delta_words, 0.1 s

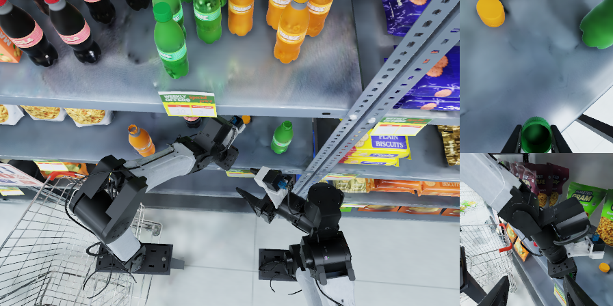R 42 666 197, -79 23 56, 58 0 81, 55. L 6 869 350, 44 84 32, 76 -16 -63, 28. Camera 910, 0 93 37, 100 0 0

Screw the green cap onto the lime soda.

R left 10 up 10 near 4 tipaway 3 ccw 5 tipleft 4 close 1 L right 2 up 57 near 33 tipnear 8 ccw 4 tipright 20 close 13
